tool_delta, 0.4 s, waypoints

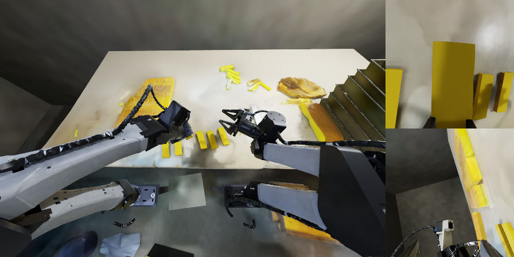R 134 415 273, -80 12 59, -5 97 -26, 60. L -32 465 220, 33 86 39, 85 -45 28, 28. Camera 571, -1 89 46, 100 1 0

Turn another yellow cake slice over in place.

R463511572497482499499 L541540473423478463494
